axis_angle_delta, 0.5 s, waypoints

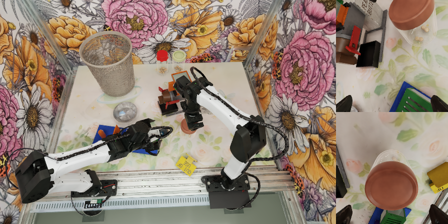R 254 -141 162, 0 -1 -100, -98 -19 0, 95. L 214 19 141, 58 -54 -61, -81 -28 -51, 95. Camera -155 -19 937, 51 -2 -86, -4 -100 0

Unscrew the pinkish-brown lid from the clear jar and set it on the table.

right position: 0.0 0.0 0.0; gripper: 9.5
left position: -0.7 -8.5 1.0; rotation: -0.99 0.03 0.17 35.5; gripper: 9.5
